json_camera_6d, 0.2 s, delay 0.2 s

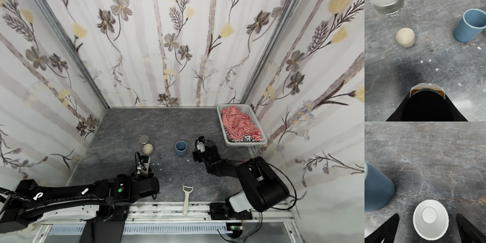R 114 187 840, -28 -13 95, 93 -28 24, 86. L -176 267 662, 8 -3 100, 99 12 -7, 43. Camera 804, 1 -63 -77
{"right": {"position": [0.114, 0.187, 0.840], "rotation": [-0.236, -0.951, -0.198, 0.930, -0.280, 0.237], "gripper": 0.086}, "left": {"position": [-0.176, 0.267, 0.662], "rotation": [0.113, -0.993, -0.038, 0.991, 0.115, -0.074], "gripper": 0.043}}

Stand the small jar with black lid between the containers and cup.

{"right": {"position": [0.116, 0.166, 0.813], "rotation": [-0.234, -0.938, -0.255, 0.928, -0.294, 0.230], "gripper": 0.086}, "left": {"position": [-0.155, 0.246, 0.678], "rotation": [0.089, -0.995, -0.042, 0.991, 0.093, -0.099], "gripper": 0.000}}
